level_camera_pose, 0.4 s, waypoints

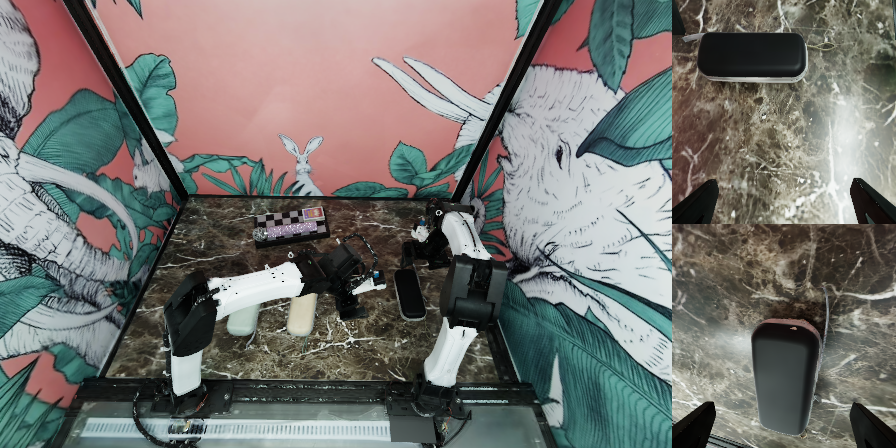R 268 779 470, -21 98 -2, 98 21 5, 94. L 85 761 350, 60 80 6, 9 1 -100, 94. Camera 889, 1 77 63, 100 -1 0
R567695367479598498598521505094 L521690338560580506509501400094

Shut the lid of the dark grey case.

R568690367480598500598520506095 L519690336559580506509501400094
